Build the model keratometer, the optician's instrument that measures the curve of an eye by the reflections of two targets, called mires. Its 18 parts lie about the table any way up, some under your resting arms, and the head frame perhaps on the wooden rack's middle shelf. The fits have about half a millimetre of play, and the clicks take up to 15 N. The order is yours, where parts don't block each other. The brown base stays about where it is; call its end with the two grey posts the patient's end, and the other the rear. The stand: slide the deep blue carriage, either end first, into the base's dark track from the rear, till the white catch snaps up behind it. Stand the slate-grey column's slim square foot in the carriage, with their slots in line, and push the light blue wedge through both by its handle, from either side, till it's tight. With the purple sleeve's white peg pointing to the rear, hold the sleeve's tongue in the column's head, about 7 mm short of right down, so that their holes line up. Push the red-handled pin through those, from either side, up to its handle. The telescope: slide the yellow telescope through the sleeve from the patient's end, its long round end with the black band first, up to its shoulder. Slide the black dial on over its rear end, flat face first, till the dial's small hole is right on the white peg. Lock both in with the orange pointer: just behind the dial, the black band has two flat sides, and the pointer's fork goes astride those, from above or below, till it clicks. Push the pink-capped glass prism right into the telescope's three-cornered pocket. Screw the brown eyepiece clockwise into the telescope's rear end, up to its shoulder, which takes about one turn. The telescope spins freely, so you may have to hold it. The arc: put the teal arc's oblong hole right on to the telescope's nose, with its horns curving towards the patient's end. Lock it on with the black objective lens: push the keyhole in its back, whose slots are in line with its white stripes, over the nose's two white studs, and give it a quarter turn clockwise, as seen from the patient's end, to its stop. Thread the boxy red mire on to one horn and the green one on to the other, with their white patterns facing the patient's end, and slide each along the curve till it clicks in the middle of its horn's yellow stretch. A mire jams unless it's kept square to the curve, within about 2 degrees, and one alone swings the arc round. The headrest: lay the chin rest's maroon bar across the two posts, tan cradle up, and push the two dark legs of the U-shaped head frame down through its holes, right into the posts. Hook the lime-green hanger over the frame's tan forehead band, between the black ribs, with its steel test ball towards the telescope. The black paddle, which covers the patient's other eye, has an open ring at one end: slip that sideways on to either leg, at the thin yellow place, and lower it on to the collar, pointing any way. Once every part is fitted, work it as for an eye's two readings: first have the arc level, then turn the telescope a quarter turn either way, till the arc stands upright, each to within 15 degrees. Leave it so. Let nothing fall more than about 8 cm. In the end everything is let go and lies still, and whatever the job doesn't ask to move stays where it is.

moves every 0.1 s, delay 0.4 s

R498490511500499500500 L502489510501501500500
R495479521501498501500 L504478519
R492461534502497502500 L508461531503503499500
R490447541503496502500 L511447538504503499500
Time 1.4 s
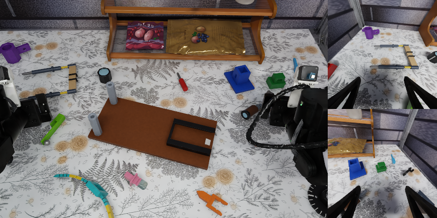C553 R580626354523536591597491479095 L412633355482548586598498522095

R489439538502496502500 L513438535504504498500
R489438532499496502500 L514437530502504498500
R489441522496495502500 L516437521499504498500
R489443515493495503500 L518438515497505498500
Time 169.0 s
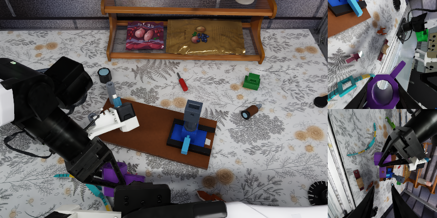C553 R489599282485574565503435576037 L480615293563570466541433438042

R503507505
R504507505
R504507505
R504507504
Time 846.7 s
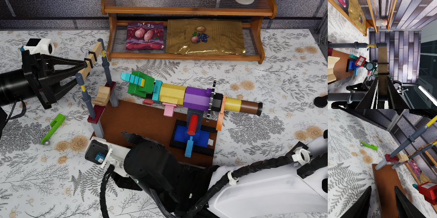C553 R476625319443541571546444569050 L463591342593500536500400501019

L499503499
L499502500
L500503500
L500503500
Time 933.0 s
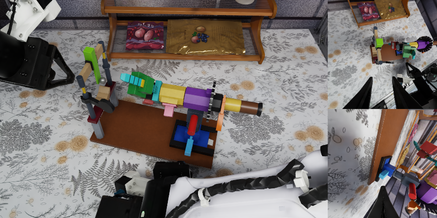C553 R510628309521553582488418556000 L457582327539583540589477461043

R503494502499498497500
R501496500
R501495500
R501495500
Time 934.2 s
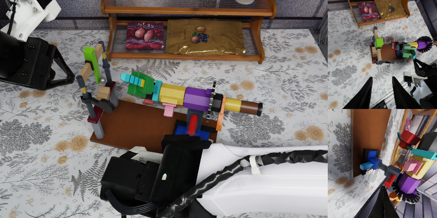C553 R513614315522554582488418557000 L457582327539583540589477461043

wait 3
R500500503
R500500506499499500500
R500500507
R501500508
R502501507
R503502507500500501500
R503503506
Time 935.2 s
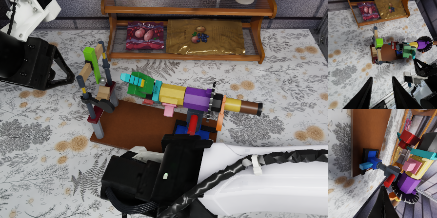C553 R513613315522553582487419557000 L457582327539583540589477461043

R504504505500501500500
R503503503501501499500
R504503503
R504503503
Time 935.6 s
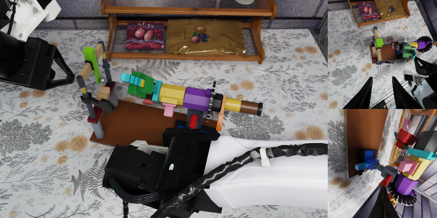C553 R514612317521553582487418556000 L457582327539583540589477461043

R505503503
R504504499500502500500
R503506496
R502507494499501500500
R502507495
R500506494
R498505492
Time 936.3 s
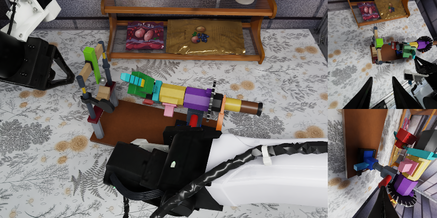C553 R514612318521553582488418556000 L457582327539583540589477461043

R496505491499499500500
R496505494
R497505497
R499505499
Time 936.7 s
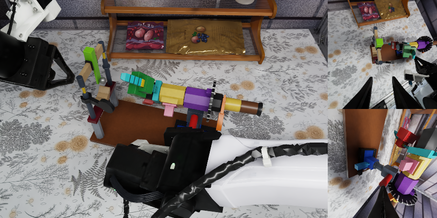C553 R514612317522553582488418556000 L457582327539583540589477461043

R499505499
R499505499
R499505499
R499505499
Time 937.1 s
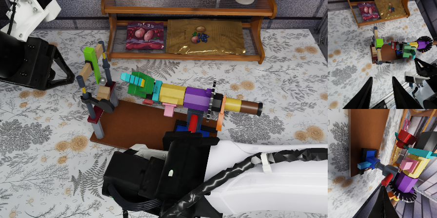C553 R514612315521553582488418556000 L457582327539583540589477461043

R499505499
R499505499
R499504499
R499502499
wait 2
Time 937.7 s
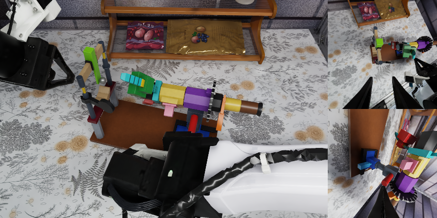C553 R514612315521553582489418556000 L457582327539583540589477461043

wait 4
R498497491
R495494481
R500482478498503503540
R508471481496506506540
R523466489491511510540
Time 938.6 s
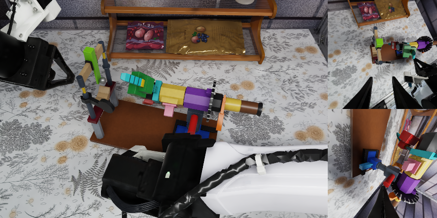C553 R513613315521554582488419557000 L457582327539583540589477461043

R533464493488513513522
R538467494485513515514
R538473494483513516500
R534482491481510516500
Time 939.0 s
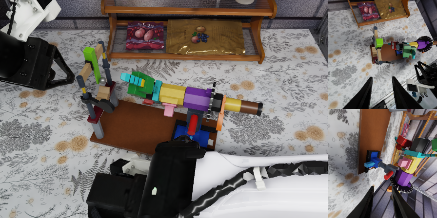C553 R510610309519556581490419558039 L457582327539583540589477461043

R530488489481509517500
R524490487481506519500
R519491487482504520500
R513492487483501522500
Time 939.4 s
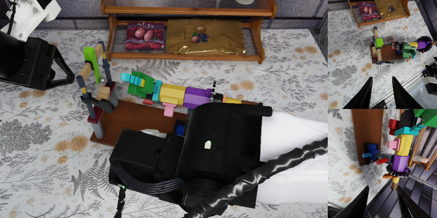C553 R520598308519570569512429569060 L457582327539583540589477461043

R509493487483499523500
R503495487485496524500
R498497488487493524500
R491497490490490525500
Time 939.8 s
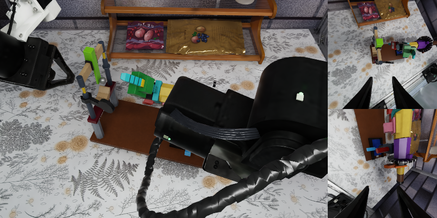C553 R528595306511583554532446578060 L457582327539583540589477461043

R486495492493489527500
R481492496497487528500
R479489499500486529500
R476486503503484529500
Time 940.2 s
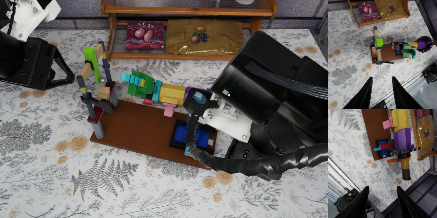C553 R532592303492591541544466583060 L457582327539583540589477461043

R475484505506483529500
R474481508510482528500
R474479509514481528500
R476476512517481527500
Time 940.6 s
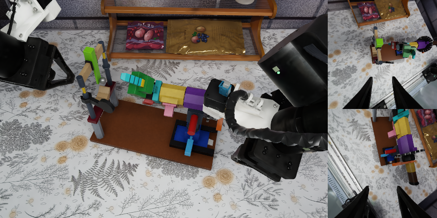C553 R532592302472589535546480587060 L457582327539583540589477461043

R478475513520481526500
R480474514522481525500
R482473514525481524500
R486474512525482520500
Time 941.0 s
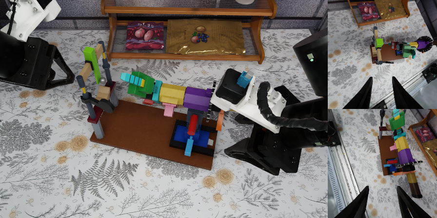C553 R528590304446577533540489591060 L457582327539583540589477461043

R488474510524483518500
R490475508524485515500
R492479504520488512500
R493482501516490509500
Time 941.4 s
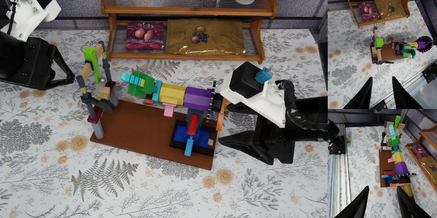C553 R525588308428560535533484593060 L457582327539583540589477461043

R495483499512493506500
R496487499510495505500
R497490499508496504500
R498490499508496503500
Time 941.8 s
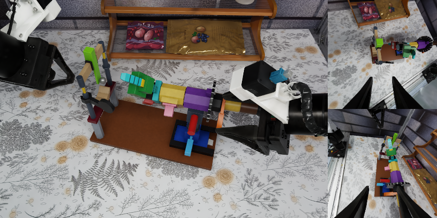C553 R524586311420548535527476593060 L457582327539583540589477461043

R499492499506497503500
R499495500504498502500
hold
hold
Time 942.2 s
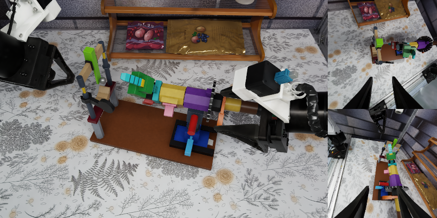C553 R523583311416543535524471593060 L457582327539583540589477461043

hold
R501502500
R501502500
R501502500
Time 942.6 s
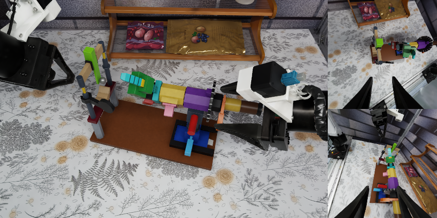C553 R522581311415539534522467592060 L457582327539583540589477461043

hold
R502500503505498502500
R504499507511495505500
R506499509516493507500
R505494508519491509500
R504491506521490509500
R504491505522489508500
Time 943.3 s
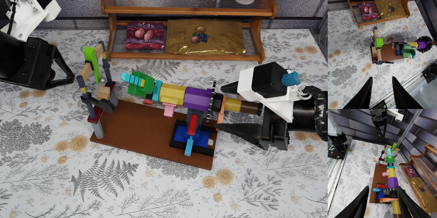C553 R522581311414538535522467592060 L457582327539583540589477461043

R505493504521489506500
R506495503520490505500
R507498501518491504500
R507500500517492504500
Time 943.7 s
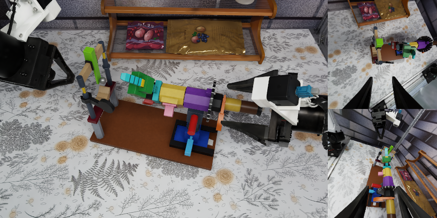C553 R526584315411528535522457588060 L457582327539583540589477461043

R507502500516492503500
R507503500514493503500
R506503499513494502500
R506503499512494502500
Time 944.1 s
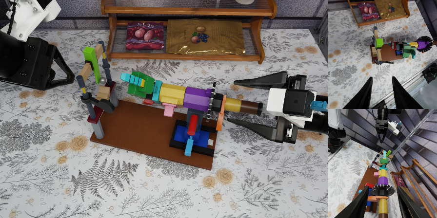C553 R529584317407517533518444581060 L457582327539583540589477461043

R505504499510495501500
R506505500508496501500
R505506500507496501500
R505507500506497501500
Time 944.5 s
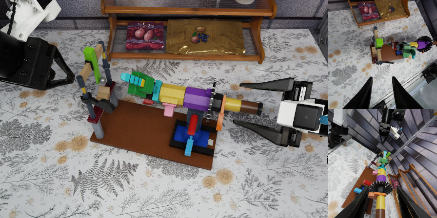C553 R532587317405509529516434573060 L457582327539583540589477461043

R504508501505497500500
R504507501504498500500
R504507502503498500500
R504509502
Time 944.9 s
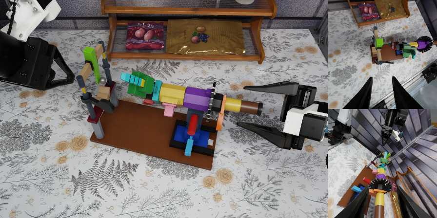C553 R534589317404506527514429569060 L457582327539583540589477461043

R504511503501499501500
R503511503
R502508503
R502504505
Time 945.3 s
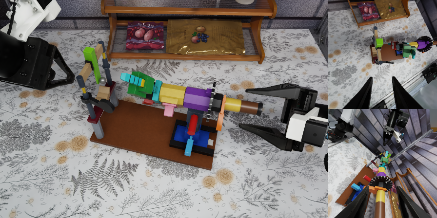C553 R536591318403504525513425565060 L457582327539583540589477461043

R502504506
R502505506
R502505507
R502505507
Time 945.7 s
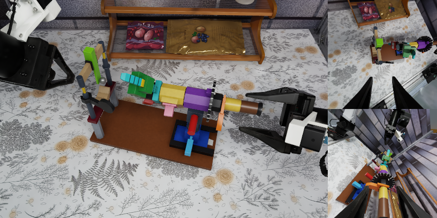C553 R536594318403504524513424564060 L457582327539583540589477461043

R502505506
R501503505
R500501504
R500501503
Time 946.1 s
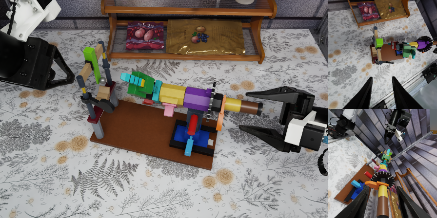C553 R537595319403503523513423563060 L457582327539583540589477461043

R500501503
R500501503497500500500
R500501503497500500500
R500500503
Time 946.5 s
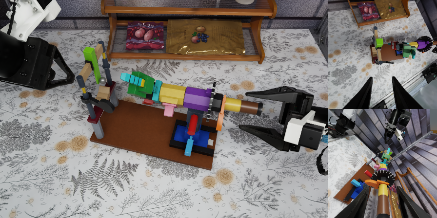C553 R537596320403503524513423563060 L457582327539583540589477461043

R500499502
R500499502
hold
hold
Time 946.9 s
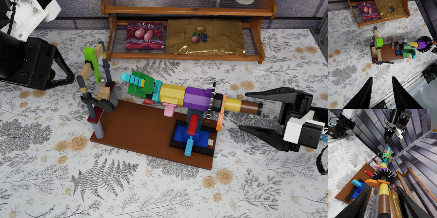C553 R537597320403503523513425564060 L457582327539583540589477461043

hold
hold
hold
hold
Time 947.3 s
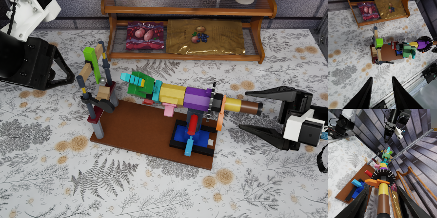C553 R537596321403504523513425565060 L457582327539583540589477461043

R501503505
R503506510502501500500
R502505509
R503504509502501500500
R503503508
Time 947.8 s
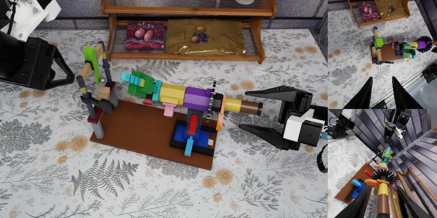C553 R537596321403504523513425565060 L457582327539583540589477461043

R503504509500502500500
R503504508
R504502507
R504503508500502500500
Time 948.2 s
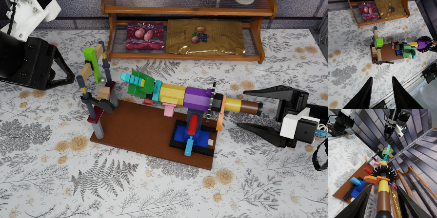C553 R538599324403504523513425565060 L457582327539583540589477461043

R504504508
R503503506
R503502505500502500500
R503500504
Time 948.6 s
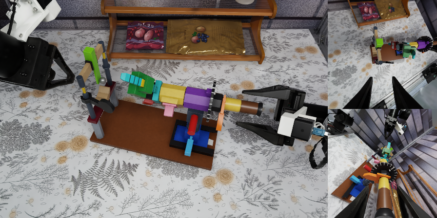C553 R538601326403504524513425565060 L457582327539583540589477461043

R503500504
R503500503
R502500503
R502499502
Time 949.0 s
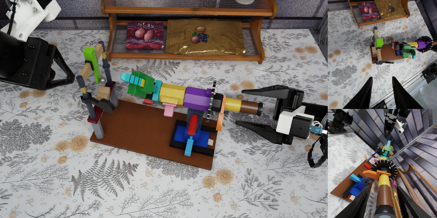C553 R538602327403504524513426566060 L457582327539583540589477461043

R502499502
R502500502
hold
hold
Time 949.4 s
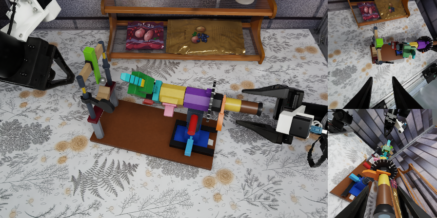C553 R538602327403504524513426566060 L457582327539583540589477461044

hold
hold
hold
hold
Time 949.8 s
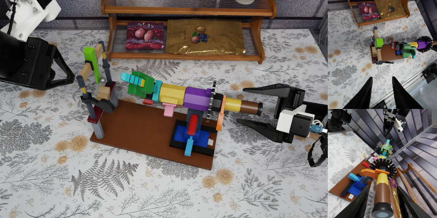C553 R539602328403504525514426565060 L457582327539583540589477461044

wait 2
R499500498
R499500496
R499500496499500500460
R499500496499500500460
R499500496499500500460
R499499497500500500477
R499499497500500500478
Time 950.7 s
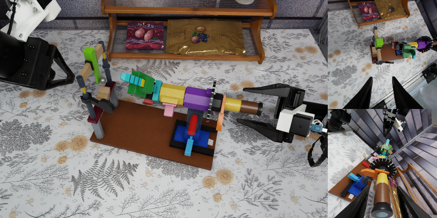C553 R539602328403504526514426565051 L457582327539583540589477461044

R499499497500500500478
R499499497500500500478
R499499497
R499499498
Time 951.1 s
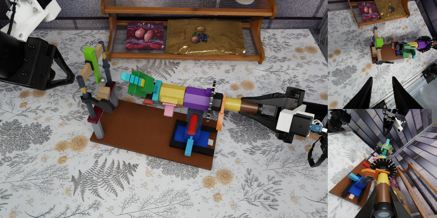C553 R539602328403504526514426566024 L457582327539583540589477461044

R499499498
hold
hold
hold
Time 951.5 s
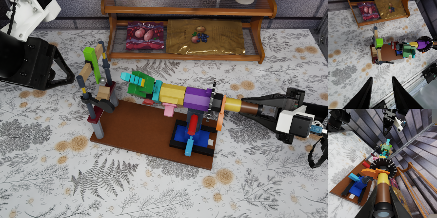C553 R539602328404504527515426566024 L457582327539583540589477461044

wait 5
R500500500496499501490
R500500500490499503490
R500500500480500506490
R500500499472500508490
R499500499464500510490
R499500499458501512490
R499500499454501513490
R500500499452501514490
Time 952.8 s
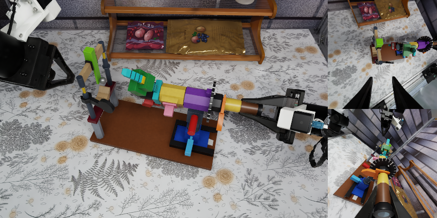C553 R539602327404505527517435574024 L457582327539583540589477461044

R500499499452501514490
R500499499452501514490
R499498499452501514490
R499498499453501513490
